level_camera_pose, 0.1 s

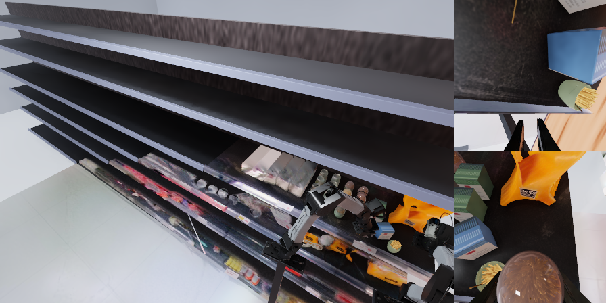R 905 958 620, 38 67 64, 87 -1 -50, 52. L 722 1026 693, 50 87 -2, 86 -50 -12, 16. Camera 1094, 0 59 81, 100 0 0
R726739405538567564587499450052 L680756423550587498586450488016

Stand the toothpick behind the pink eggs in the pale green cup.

R718734412529563572593501462042 L676753431554584509582450474016
